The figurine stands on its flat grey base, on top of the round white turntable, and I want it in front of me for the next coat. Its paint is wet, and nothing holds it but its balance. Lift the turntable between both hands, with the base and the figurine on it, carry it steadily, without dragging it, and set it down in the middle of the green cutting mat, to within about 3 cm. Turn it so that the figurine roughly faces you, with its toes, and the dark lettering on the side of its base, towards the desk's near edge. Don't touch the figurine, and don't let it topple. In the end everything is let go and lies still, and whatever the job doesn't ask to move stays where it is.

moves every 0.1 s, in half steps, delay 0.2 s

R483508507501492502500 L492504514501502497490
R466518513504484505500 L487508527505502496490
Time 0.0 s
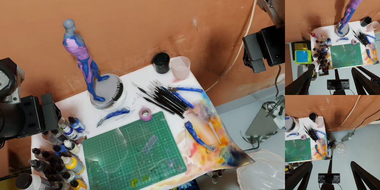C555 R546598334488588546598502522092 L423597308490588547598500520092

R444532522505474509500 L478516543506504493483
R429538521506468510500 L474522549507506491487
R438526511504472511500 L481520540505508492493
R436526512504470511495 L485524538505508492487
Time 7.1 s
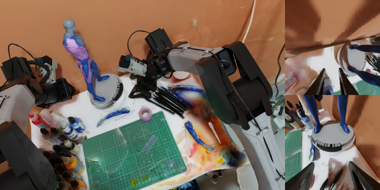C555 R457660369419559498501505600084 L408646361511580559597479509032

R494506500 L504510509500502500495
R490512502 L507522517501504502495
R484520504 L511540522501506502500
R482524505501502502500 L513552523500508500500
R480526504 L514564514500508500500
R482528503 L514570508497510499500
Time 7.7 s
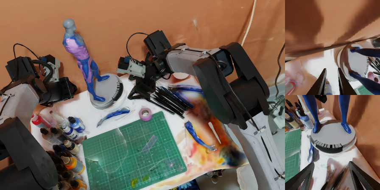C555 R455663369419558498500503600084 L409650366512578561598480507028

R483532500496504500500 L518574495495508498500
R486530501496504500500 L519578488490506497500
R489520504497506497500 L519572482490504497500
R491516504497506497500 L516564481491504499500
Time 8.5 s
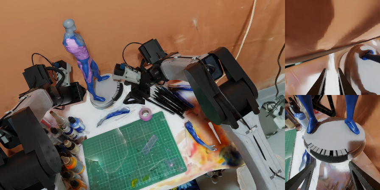C555 R449669368418557497499504600084 L410662371513576564598481502028

R497510508 L508546477490502497500
R497510508 L511546479491502499500
R495510508 L511546479491500499500
R497510508 L512542476490500497500
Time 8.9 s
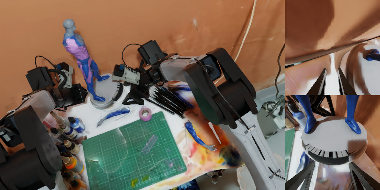C555 R449669368418557497500504600084 L411664371513576563598481502028

R499506509 L510538475490500497500
R501506508 L506534476490500497500
R502504510 L506532476490500497500
R502504510 L506532476491500499500
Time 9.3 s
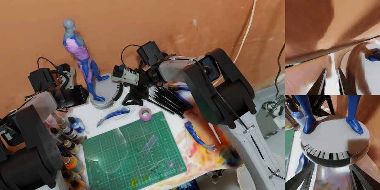C555 R448670368418557497500505600084 L411666371514576563598481502028

R502504510 L506530476491500499500
R503506507 L506530476491500499500
R503506507 L506530476491500499500
R503506507 L506528476491500499500
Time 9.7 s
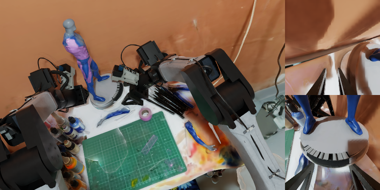C555 R448670368418557497500504600084 L411666371514576563598481502028

R503506507 L506530476491500499500
R503506507 L504522481493500498500
R503506507 L502518484494500500500
R503506507 L502518484494500500500
R503506507 L502518484494500500500
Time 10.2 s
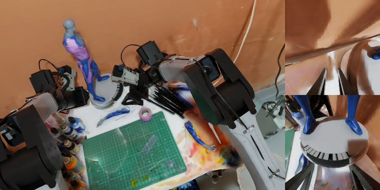C555 R448670368418557498500504600084 L412667370514577562598480502028

R502504506 L502518484494500500500
R501504504 L502518484494500500500
L501514487
L501510491
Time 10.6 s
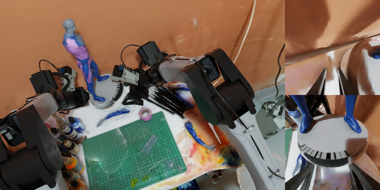C555 R448671369418558499502504600084 L412668370514577562598480502028

L500506494
L499502496
hold
hold
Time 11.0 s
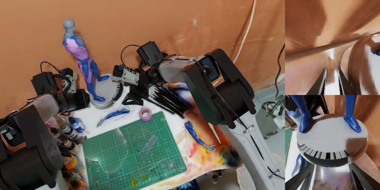C555 R448671369418558499502504600084 L412669368515578561598480502028

R498498501500500500495 L499502498
R496498500500498500495 L501502497497498503500
R492496497501498502495 L507502497
R490498491 L513500499498500501500
R486496486498496501500 L518498502499502498500
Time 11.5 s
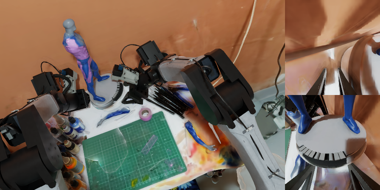C555 R448670370418558499502504600078 L413670368514579560598481503028

R482496481497494503500 L520496503500504496500
R479492478497492503500 L525494503502506493500
R475490475498490505500 L532496505502506493500
R470486473498488507500 L538496504501508491500
R466482468498486507500 L547496505502510489500
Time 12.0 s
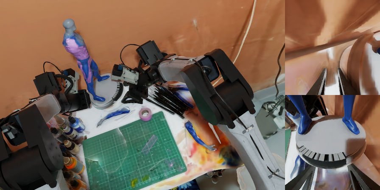C555 R448670370418558499502504600077 L413670368514579559598481502028

R461478461499484509500 L555496504501514487500
R455472455498482511500 L569496506502518482500
R447468447499478515500 L581494505503520480500
R440462440500476517500 L595494506503524475500
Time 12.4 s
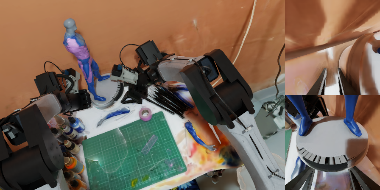C555 R447670369418557498501504600077 L414671368514579559598481502028

R439458436498474518500 L603494505503526473500
R435456431499472520500 L611494504504528471500
R432454430499472520500 L614494505504530471500
R431454428499470520500 L615494505504530471500
R431452428499470520500 L614494505504530471500
R432452430499470520500 L614494505504530471500
R432452430499470520500 L614494505504530471500
R432452430499470520500 L614494505504530471500
R432452430499470520500 L614494505504530471500
R432452430499470520500 L614494505504530471500
R432452430499470520500 L614494505504530471500
R432452430499470520500 L614494505504530471500
R432452430499470520500 L614494505504530471500
R432452430499470520500 L614494505504530471500
R432454424497470520500 L620468511511534472500
R431454415497468520500 L629442518518540474500
R433450415497466520500 L626432522519540478500
R434446412496466523500 L625422524522540479500
R434436412499466524500 L623418525522540481500
R434428412499466524500 L626416526524540480500
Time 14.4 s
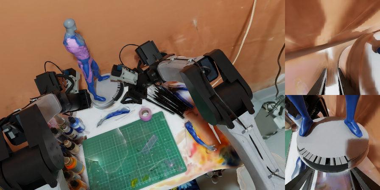C555 R447670369418557498501504600077 L414671368514579559598481502027

R435420416501466525500 L625416524524540480500
R437412421502468527500 L625418524522538481500
R441404424505468528500 L627420524522538481500
R442396428507468529500 L627420524522538481500
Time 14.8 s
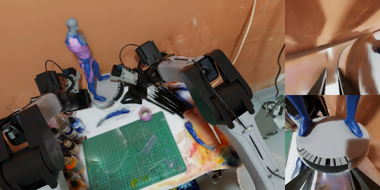C555 R447670369418557498501504600077 L414670368512580559599484501027

R442392428507468529500 L627422524522540481500
R442388428507470529500 L627424524522540479500
R442388428507470529500 L629426523522540479500
R442388428507468529500 L629428523521538477500
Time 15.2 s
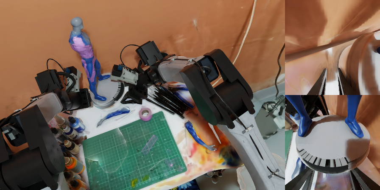C555 R447670369417556498501504600077 L414668368510580559599488500027

R442388428507468529500 L629430523520538475500
R440388429509468529500 L627432524520538475500
R440388429507468529500 L627432524521538472500
R440388429506468528500 L627432524521538472500
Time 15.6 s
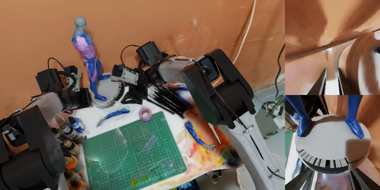C555 R447670369417556499501504600077 L414668368508580559599489500027

R440388429506468528500 L629432523520538473500
R440388429507468529500 L628432521520538473500
R440388429507468529500 L627432524520538473500
R440388429506468528500 L627432524520538473500
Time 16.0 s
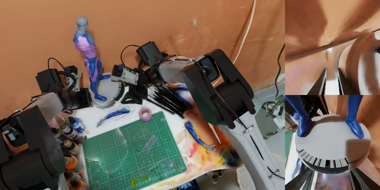C555 R447670369417556499501504600077 L414668368508580560599490500027

R439380427508466531500 L630434520521538471500
R438370428509464535500 L631434518520536469500
R437364426509464535500 L631434516519536465500
R437358426510464537500 L628434515518534463500
R437354426512464536500 L628434515518536463500
R438352428512464536500 L630432514517536461500
R438350428513466534500 L631430516517536461500
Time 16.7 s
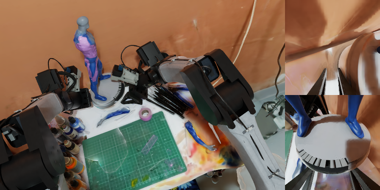C555 R447670369417556498501504600077 L414667368508580560599490500027

R438350430513466534500 L630428514519536460500
R438350430513466534500 L629428517519536460500
R438350430513466534500 L628428515518536459500
R438352430512466532500 L628428515518536459500
R438352430513466534500 L628428515518536459500
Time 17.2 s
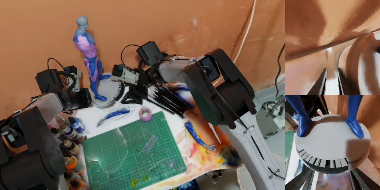C555 R448669368417556498501504600077 L415667367508580560599489500027

R436352430515466533500 L627426517519536460500
R437354432516466535500 L625426518519536460500
R437354432516466535500 L625426518520536462500
R437354432516466535500 L626426520522536462500
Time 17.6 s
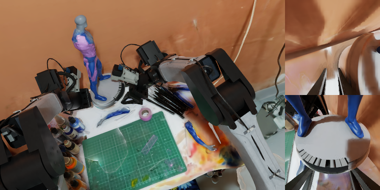C555 R448669368418557498501505600077 L415667367509580559599488501027

R435356433516466535500 L625426518520536462500
R435356433516466535500 L625426518520536462500
R435356433516466535500 L625428518520536462500
R435356433516466535500 L625426518520536462500
R435356433516466535500 L625426518520536462500
R435356433516466535500 L625428518520536462500
R436350428516464537500 L626428520520534462500
R435344427517462538500 L626428520520534462500
R438340423517462538500 L630424520519534465500
R439338421518460540500 L634422519519534467500
R441334420517460538500 L635416516519534467500
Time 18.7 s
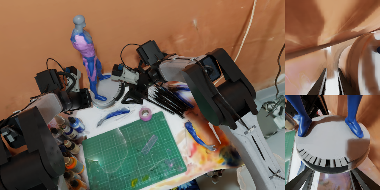C555 R448668368418557498501505600077 L415667367510580559599487501027

R445334418517460538500 L637416516517534467500
R447338418514460537500 L640416512517536467500
R447342420514462537500 L644418511517538467500
R449344419512466536500 L645420508519542467500
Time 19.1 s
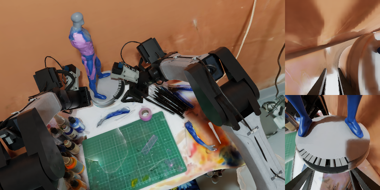C555 R449665368417556499501503600077 L416664367510579560599487501027

R451348418511468534500 L648420505519544465500
R447350413511468534500 L647420503519544465500
R446350411511468534500 L645420504519544467500
R443352408512468536500 L644420502519546467500
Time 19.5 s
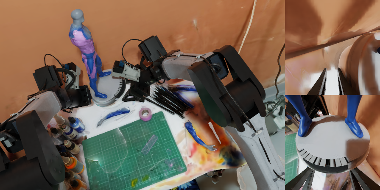C555 R451662367417556499501503600077 L418661366511579560599486501027

R442354405511468534500 L644422502517546467500
R442360407511468534500 L643426503517546467500
R441362409513468534500 L641430503519544467500
R437364411513466534500 L639432504519544467500
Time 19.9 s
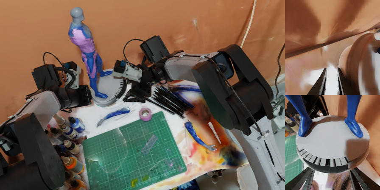C555 R453660364417556502504503600077 L420659364512579560599486498027

R438366412513464534500 L636434503517542466500
R435368416513464534500 L633434506517542467500
R433368416513464534500 L634436508517542467500
R432368419513464534500 L632434509519540467500
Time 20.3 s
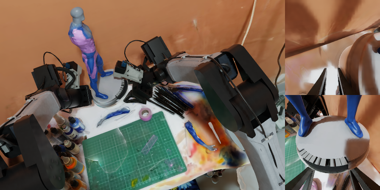C555 R453659363417556503505503600077 L420658363513579559599486497027

R432368419513464534500 L632434509519540467500
R432368419513464534500 L632436509519540467500
R433368421513464534500 L632436509519540467500
R433368421513464534500 L632436509517542467500
R433368421513464534500 L632436509517540467500
R433370415513462534500 L631432511519542467500
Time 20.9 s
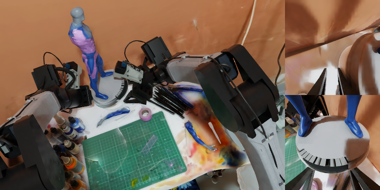C555 R453659363417556503505503600077 L420658363513579560599486497026

R433374410511462534500 L629428512519542467500
R436372407511466534500 L628426508519544467500
R440370405510468532500 L626422505522544468500
R443366404512474532500 L627418502522546468500
R448364404512476532500 L624414499524548467500
R451368401512480532500 L626418494522550468500
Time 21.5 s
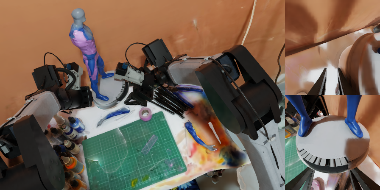C555 R454659361417556505508503600077 L421658362515580559599486494026

R453372402510484531500 L629422491521552466500
R457378401509486529500 L628426487519554467500
R458380403509488529500 L629428484519554467500
R459382406512488530500 L625428484522554468500
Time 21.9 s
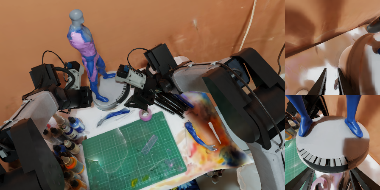C555 R456657357418555512515502599077 L423655361519579558598486488026

R459382411512490530500 L622428483522552468500
R460384413511490528500 L621430479519550467500
R461386416511492528500 L618434478519550467500
R461388421513494529500 L616434479519550467500
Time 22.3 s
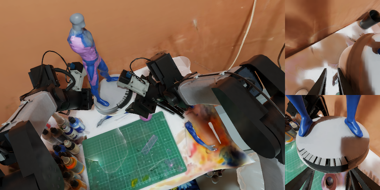C555 R459655350420556521527502596077 L427654357526579555596485476026

R462390425513494529500 L615436477519550467500
R464390428513496529500 L613438476517548467500
R463390433513496529500 L611438476517546467500
R463392437513496529500 L606438476517544467500
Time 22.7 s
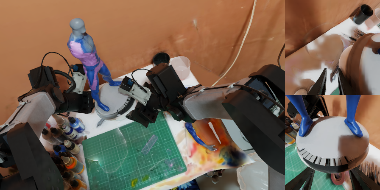C555 R461655344422556529537502593077 L429654354532579552593485467026

R462392442515496528500 L603440477517542467500
R459392445515492528500 L601440478517538467500
R459392449516490530500 L597442479517536467500
R457392456518486530500 L594442483516532468500
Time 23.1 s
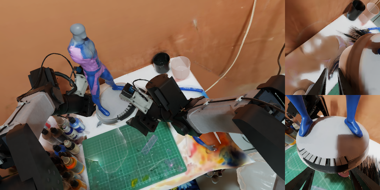C555 R462654339425556535544503590077 L432654352536579549590484459026

R456392459518484530500 L590444484513528467500
R457392465518480530500 L589444487513526467500
R455392468518480530500 L588444489513524467500
R454392471520478529500 L586442490513524467500
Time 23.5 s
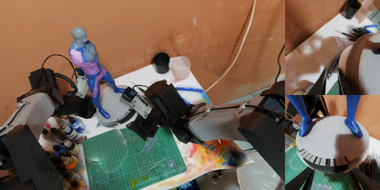C555 R462654336427556538548503588077 L433654351538579548588485455026

R454392471520478529500 L586442490513524467500
R454392471520478529500 L586442490513522467500
R454392471520478529500 L587442492513522467500
R454390471520478529500 L586442490512522465500
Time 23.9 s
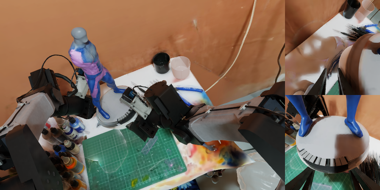C555 R462654336427556538548503588077 L433654351538579548588485455026

R455392472520478529500 L589442491512522465500
R457390472518482530500 L590444489512526465500
R458390474518484530500 L593444485512528465500
R461390470519490531500 L594444483513530467500
R462390470519494531500 L595444480515532466500
R465392466518500530500 L598446475513534467500
R468392467516504530500 L597448473513536467500
R469396465517508532500 L595452469513536467500
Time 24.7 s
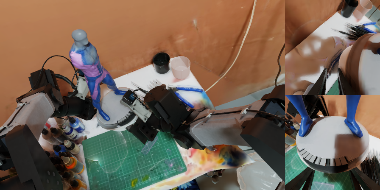C555 R463655333428556541552503585077 L434654349540579546586485451026

R470398467517510532500 L595454468513538467500
R472400468515514533500 L593456464513536467500
R473400470515516533500 L591458465511536468500
R475402473514516531500 L593460462511536468500
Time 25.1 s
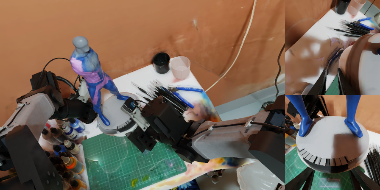C555 R463656328432556548560504580077 L436655346544580542581485444026

R478404476514518531500 L593460464511536468500
R479408478512520532500 L593464462509534469500
R481410479512522532500 L594464461509534469500
R482424481511524528500 L592466460508534471500
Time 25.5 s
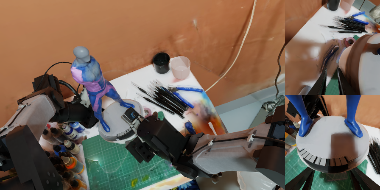C555 R464657321437556554567504574077 L438656342548580537575485436026

R485436484510526526500 L590466461508532471500
R479426489511526528500 L587468460508532471500
R471416492512526532500 L585470460506530472500
R471418496512524532500 L581470460506528472500
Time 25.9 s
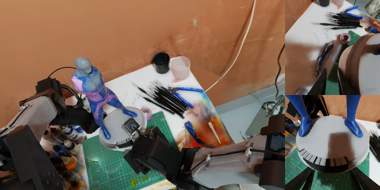C555 R464659315443556560574504567077 L441658338551580532569485429026

R471422498512524530500 L577472461504526473500
R471424503511522528500 L575476462503524473500
R472426505511520528500 L574476465503520473500
R470424512512516525500 L570474471503516473500
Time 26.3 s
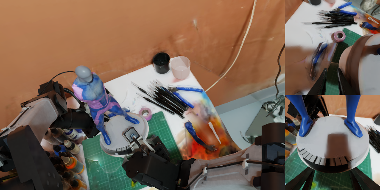C555 R464659310447556564579505562077 L442659335554579529564484425026

R467422515512512525500 L567472474501514474500
R465418520514510525500 L565466479503512473500
R464418523514508525500 L561466481503510473500
R464416523514508525500 L561466481503510473500
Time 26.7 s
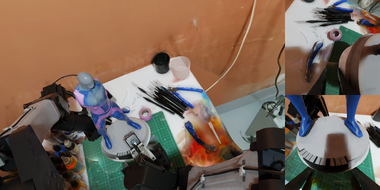C555 R464661308449556565581505559077 L444660333555579526560484422026

R464416525512506525500 L561466481501510474500
R464416525512506525500 L561466481501508474500
R464416525512506525500 L561466481501508474500
R464416525512506525500 L561466481501508474500
R464416525512506525500 L561466481501508474500
R465416526515510527500 L560476479498510473500
R464416529515512527500 L561488474495510470500
R465420526515514527500 L562492472495512472500
R466420528515518527500 L561496468495512470500
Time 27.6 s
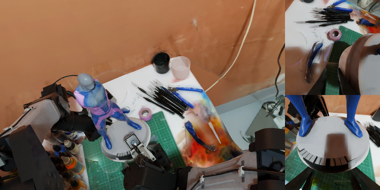C555 R464661307450556566581505558077 L444660333555579526560484421026

R467424526513520527500 L563502463493512471500
R466426524513522527500 L562504461493512471500
R468428523515522527500 L563508458491512471500
R468430523515524528500 L562508456490512469500
